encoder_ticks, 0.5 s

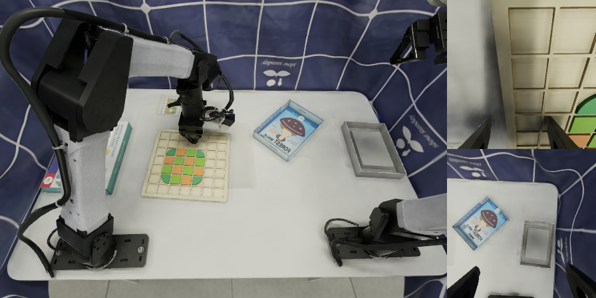R joints -13 78 99 -84 -7 -12, 280 -350 304, 46 3 -89, 3 -100 -1, 92. L joints -31 119 84 -56 0 65, 327 112 18, -1 1 -100, -99 10 1, 58. Camera -105 57 571, 56 -4 -83, -4 -100 3
1905,2938,3171,1090,1973,1909,92,1692,3404,3007,1409,2050,2785,58

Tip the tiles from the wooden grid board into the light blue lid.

1905,2938,3171,1090,1973,1909,92,1692,3401,2997,1410,2054,2784,15
